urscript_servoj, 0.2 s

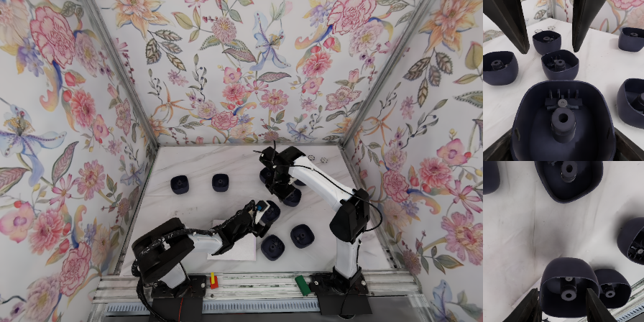R joints 37 114 109 -86 2 86, 298 -83 168, 1 -2 -100, -76 -65 0, 46. L joints -55 90 28 41 -3 -2, 241 -31 113, 57 -73 -37, -79 -62 0, 83. Camera -126 75 910, 64 -1 -77, -2 -100 0
servoj([0.6470, 1.9845, 1.9048, -1.5012, 0.0298, 1.5066]) # right
rq_move(132) # right
servoj([-0.9678, 1.5777, 0.4822, 0.7104, -0.0542, -0.0300]) # left
rq_move(36) # left

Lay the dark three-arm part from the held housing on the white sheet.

servoj([0.7347, 1.9759, 1.8646, -1.4818, 0.0287, 1.6013]) # right
rq_move(131) # right
servoj([-0.9700, 1.5422, 0.4655, 0.6956, -0.0913, -0.0369]) # left
rq_move(65) # left
